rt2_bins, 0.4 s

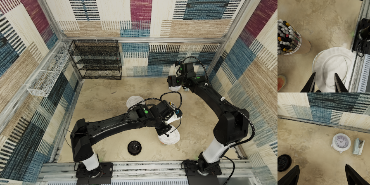R 483 -187 247, 74 14 -66, 19 -98 0, 82. L 168 -94 209, 14 -54 -83, -96 -29 3, 35. Camera -121 59 872, 62 -1 -78, -2 -100 0

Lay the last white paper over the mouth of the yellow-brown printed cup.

0 128 128 128 128 128 128 32 121 138 127 127 126 184 157
